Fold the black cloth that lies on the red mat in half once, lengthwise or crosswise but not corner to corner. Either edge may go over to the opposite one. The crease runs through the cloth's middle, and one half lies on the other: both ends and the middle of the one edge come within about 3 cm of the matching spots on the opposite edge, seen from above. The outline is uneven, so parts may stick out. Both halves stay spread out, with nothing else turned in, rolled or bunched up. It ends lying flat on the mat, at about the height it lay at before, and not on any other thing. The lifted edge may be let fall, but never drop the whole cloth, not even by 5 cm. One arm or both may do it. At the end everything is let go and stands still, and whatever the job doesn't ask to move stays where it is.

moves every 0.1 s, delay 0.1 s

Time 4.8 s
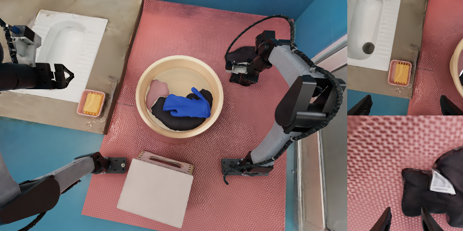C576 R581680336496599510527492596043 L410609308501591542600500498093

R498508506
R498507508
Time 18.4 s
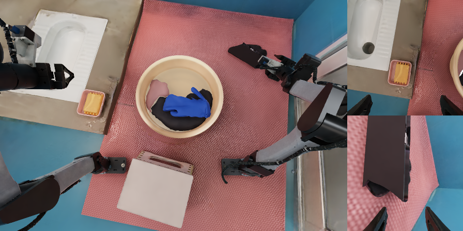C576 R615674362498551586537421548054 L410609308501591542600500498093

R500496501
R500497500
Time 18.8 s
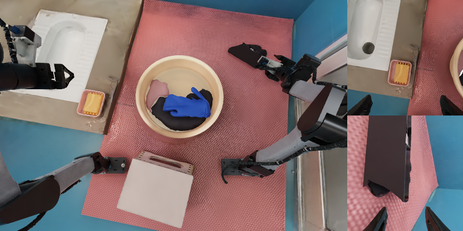C576 R615673362498551586536420548054 L410609308501591542600500498093

R500498500
R500498500
R500498500
R500498500
R500498500
R500498500
R500498500
R500498500
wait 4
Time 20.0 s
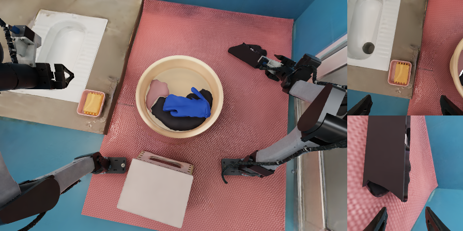C576 R615673362498550586536420548054 L410609308501591542600500498093

hold
hold
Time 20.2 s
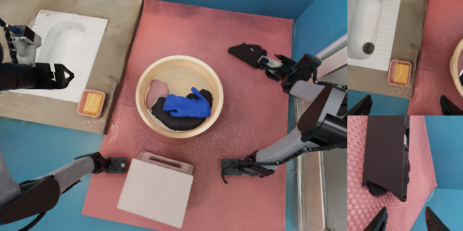C576 R615673362498550586536420547054 L410609308501591542600500498093

hold
R500506508
R499511517
R499515525
R499520531
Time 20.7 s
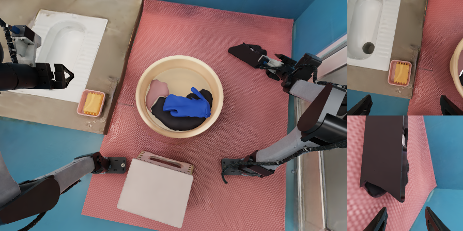C576 R616672364498550587536419547054 L410609308501591542600500498093

R501521527
R505518523
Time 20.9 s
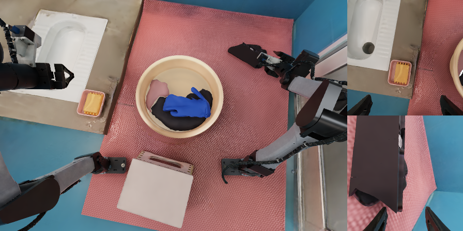C576 R616674368498550587536419547054 L410609308501591542600500498093

R508513521
R509512521
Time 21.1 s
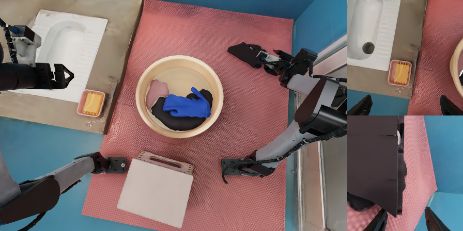C576 R617675371498549587536419547054 L410609308501591542600500498093

R510514518
R511516516497500502500
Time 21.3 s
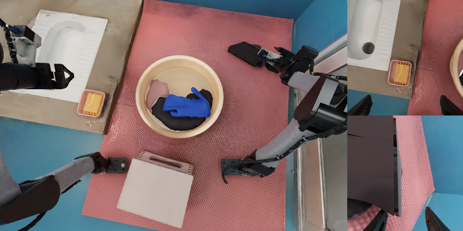C576 R618674374499548588535418545054 L410609308501591542600500498093

R508517510497500502500
R508517508497500502500
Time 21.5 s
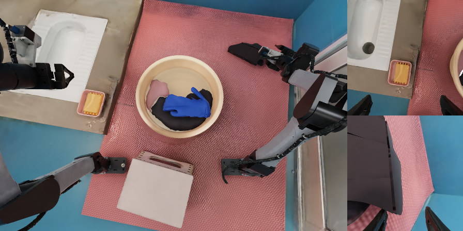C576 R619674377499548588535418545054 L410609308501591542600500498093

R508517506497500502500
R509517508497500502500
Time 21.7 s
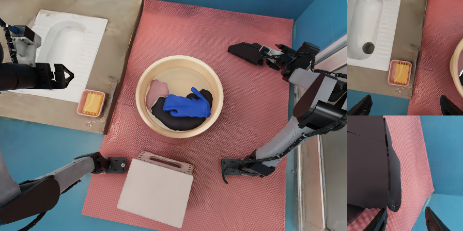C576 R620675377499549587535418546054 L410609308501591542600500498093

R507516507
R507516506
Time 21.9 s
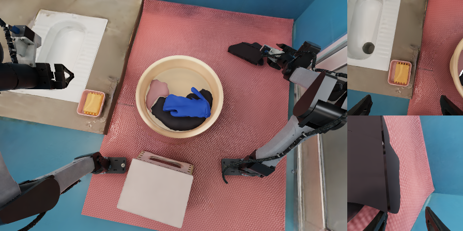C576 R621675378499549587536419546054 L410609308501591542600500498093

R508516506
R510516507
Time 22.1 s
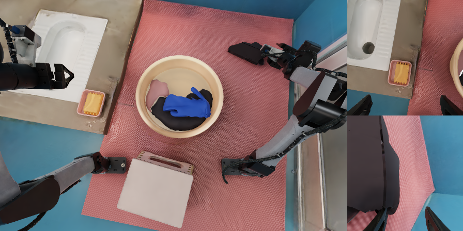C576 R622675379499549587536419546054 L410609308501591542600500498093

R509516506
R506516504
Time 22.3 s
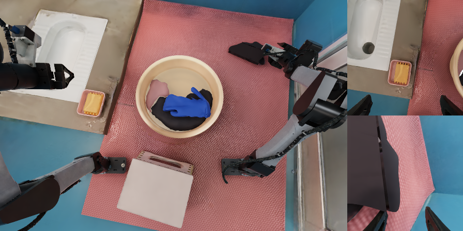C576 R623675380499549587536419546054 L410609308501591542600500498093

R503516502
R502515502
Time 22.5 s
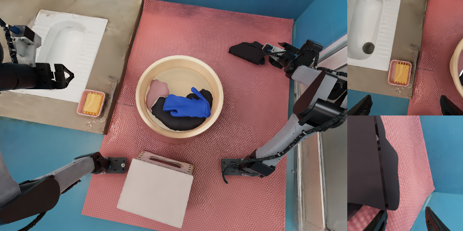C576 R624675380499549587537419546054 L410609308501591542600500498093

R502515503
R501513502
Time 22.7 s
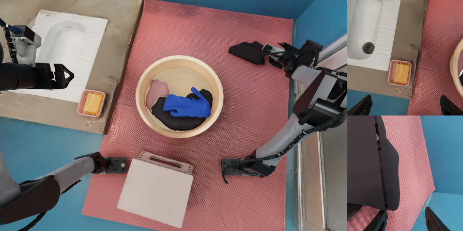C576 R624676380499550587537420547054 L410609308501591542600500498093

R500508501
hold
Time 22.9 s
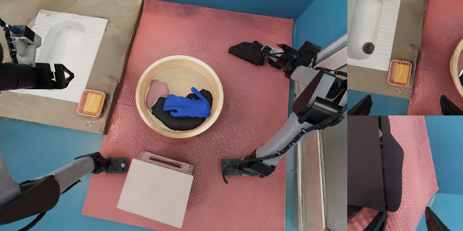C576 R624679380498551586537420548054 L410609308501591542600500498093

hold
hold
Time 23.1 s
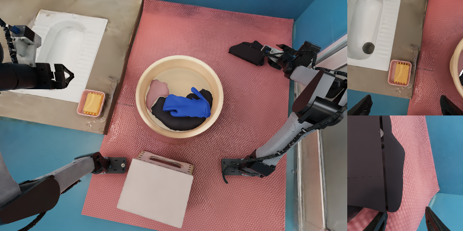C576 R624679380498551586537420548054 L410609308501591542600500498093

hold
hold
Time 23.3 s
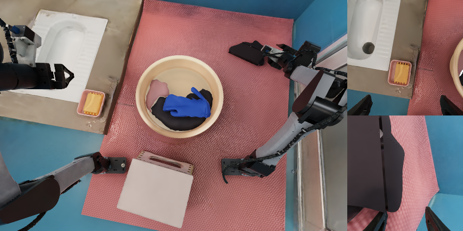C576 R624679380498551586537420548054 L410609308501591542600500498093

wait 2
R505501497
R510501493
R514497486
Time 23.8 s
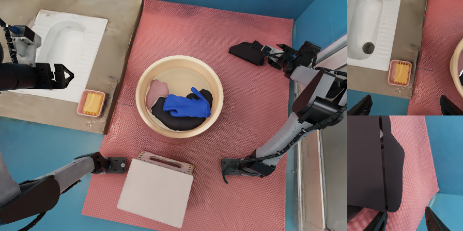C576 R625679380498551586537420548054 L410609308501591542600500498093

R515493479
R503481474
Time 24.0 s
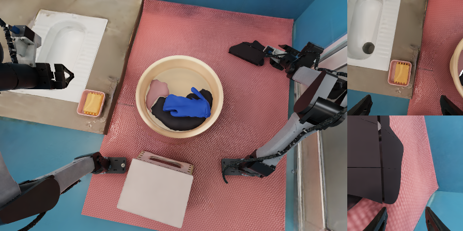C576 R628679379498550586537420547054 L410609308501591542600500498093

R490467470
R481448474
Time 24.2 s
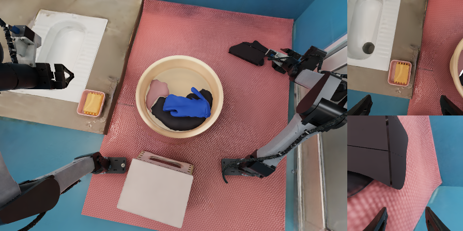C576 R629681374498553585539422549054 L410609308501591542600500498093

R477435479504498498500
R474438480504499498500
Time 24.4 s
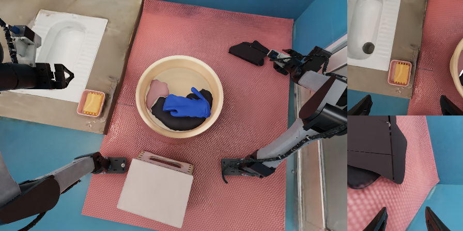C576 R628673370499552585538421549054 L410609308501591542600500498093

R470448479
R475470483
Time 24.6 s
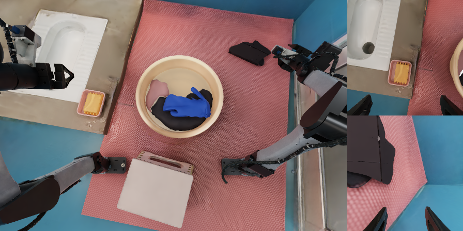C576 R625662368499549587536419546054 L410609308501591542600500498093

R485486488497500502500
R493499491497501502500
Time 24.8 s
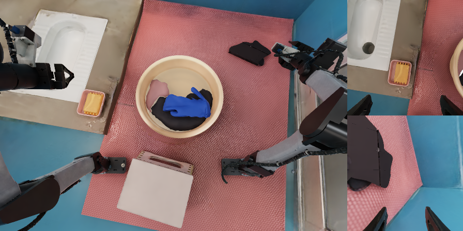C576 R621656367498548588535418545054 L410609308501591542600500498093

R495503492497502502500
R496500494
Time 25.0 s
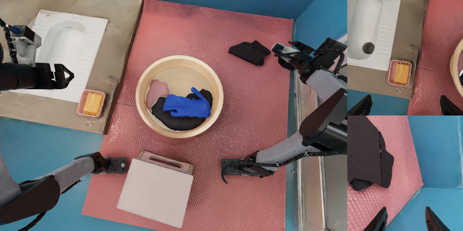C576 R621656366497549587535419547054 L410609308501591542600500498093

R496499494
R497497495
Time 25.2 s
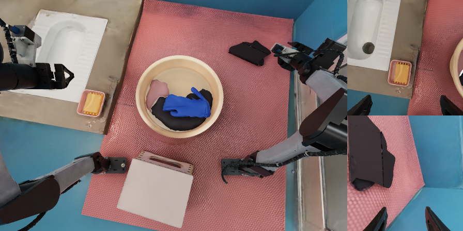C576 R620658365497550587536420548054 L410609308501591542600500498093

R498494498
R499492500
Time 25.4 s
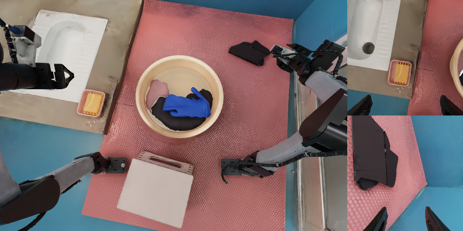C576 R620658365497551586537421548054 L410609308501591542600500498093

R500495500
hold
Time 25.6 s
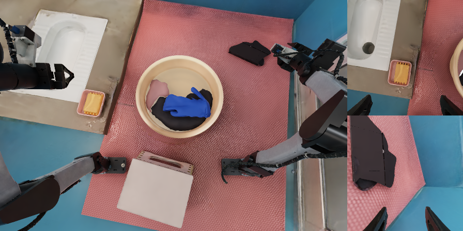C576 R620656365498550587537420547054 L410609308501591542600500498093

hold
hold
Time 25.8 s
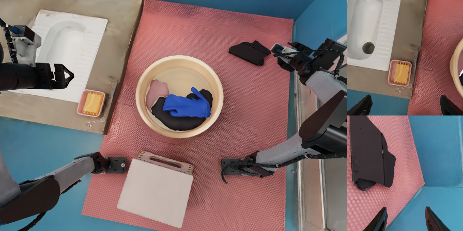C576 R620656365498550587537420547054 L410609308501591542600500498093

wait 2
R495505514496500500500
R490510527493501500500
R487513536491501501500
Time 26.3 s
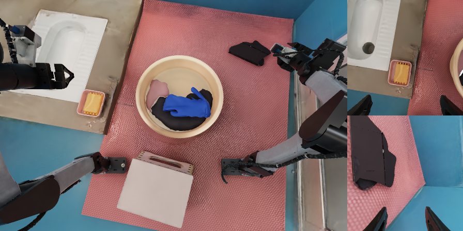C576 R619656366498551586537420548054 L410609308501591542600500498093

R487525539487502502500
R489538534482504503500
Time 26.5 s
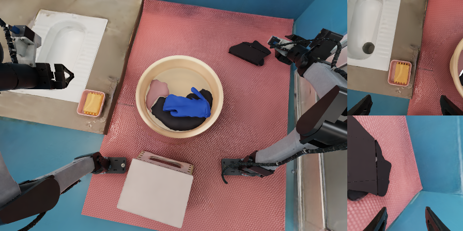C576 R616654373498552586535420549054 L410609308501591542600500498093

R492541529481505503500
R493548522477505503500
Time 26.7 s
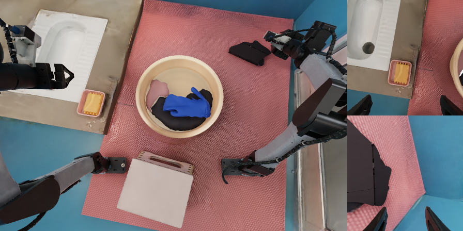C576 R614657379498557582536424554054 L410609308501591542600500498093

R494551515476505503500
R497550509477505503500
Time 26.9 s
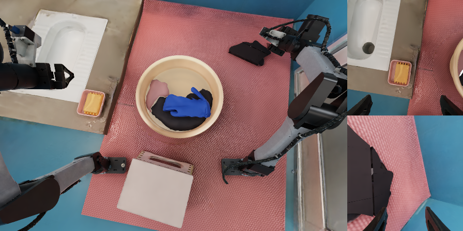C576 R612661384499563578537428559054 L410609308501591542600500498093

R499551500481504503500
R500547494486502502500
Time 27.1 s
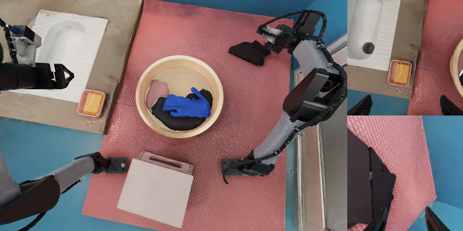C576 R612666386500569572539433564054 L410609308501591542600500498093

R501541493491501502500
R501534496494501501500
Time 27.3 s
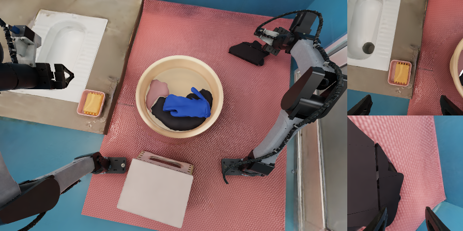C576 R611671385501573568540437567054 L410609308501591542600500498093

R501533497495500501500
R501533499496500501500
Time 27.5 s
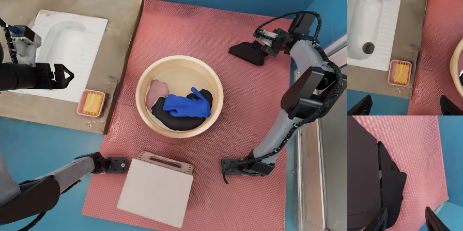C576 R611672385501574567540438567054 L410609308501591542600500498093

R501533500496500501500
R501533500496500501500
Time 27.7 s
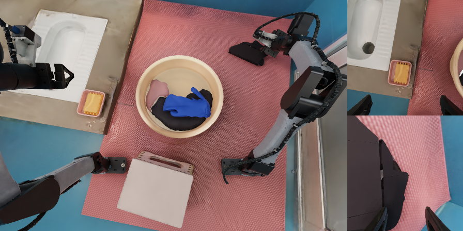C576 R611674385501574567541439568054 L410609308501591542600500498093

R502532500497500501500
R501531500497500501500
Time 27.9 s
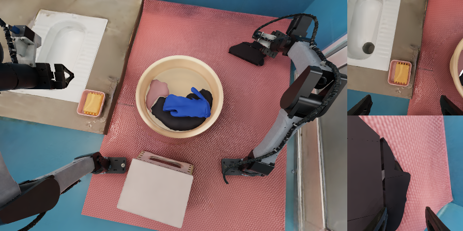C576 R612675385501574567541439568054 L410609308501591542600500498093

R501528499497500501500
R501525500497500501500
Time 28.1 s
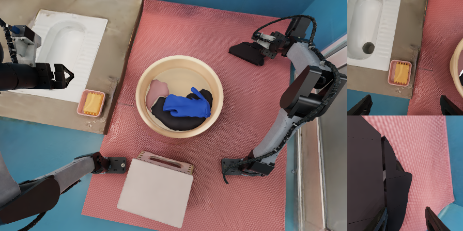C576 R612676385501574567541439568054 L410609308501591542600500498093

R501525499497500501500
R501524498496500501500
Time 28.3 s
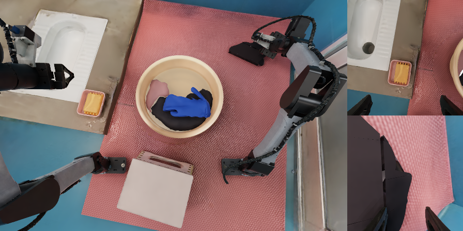C576 R612677385501574567541438567054 L410609308501591542600500498093

R501524498496500501500
R501524498496500501500
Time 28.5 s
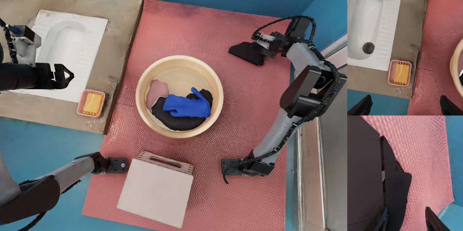C576 R612677385501574567540438567054 L410609308501591542600500498093

R501522497496500501500
R500519496496500501500
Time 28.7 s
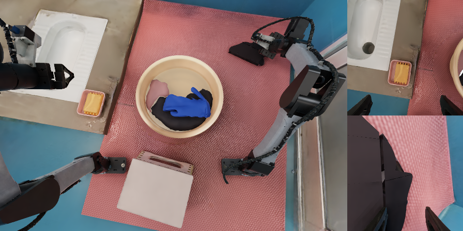C576 R612678386501574568540438567054 L410609308501591542600500498093

R500516495496500501500
R500515495496500501500
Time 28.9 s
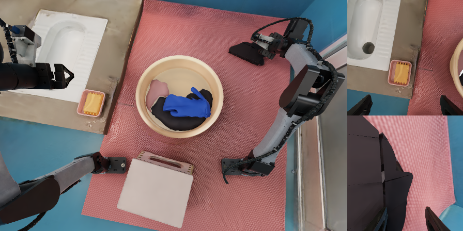C576 R612679386501573568540438567054 L410609308501591542600500498093

R499515495496500501500
R499514495496500501500
R499506494496500501500
R498497493496500501500
R497482488496500501500
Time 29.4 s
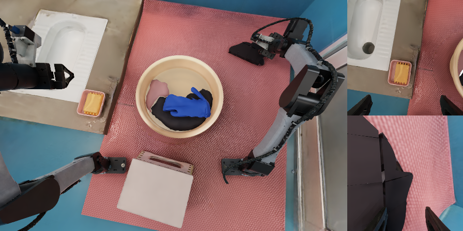C576 R612679386501573568540438567054 L410609308501591542600500498093

R496466483496500501500
R495451474496500501500
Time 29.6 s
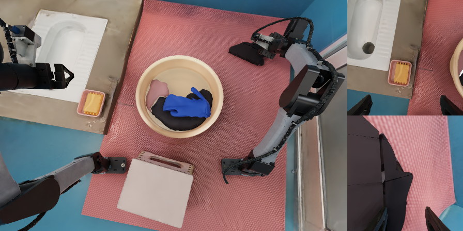C576 R612679386501574567541438567054 L410609308501591542600500498093

R493436467497500501500
R493431462
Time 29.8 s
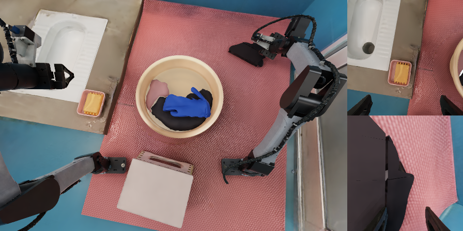C576 R611676382500577564541442570054 L410609308501591542600500498093

R493431463
R495447474503499499500
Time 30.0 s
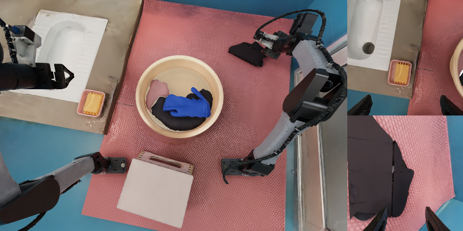C576 R609668377500578563542443571054 L410609308501591542600500498093

R498464485503499499500
R500476492503499499500
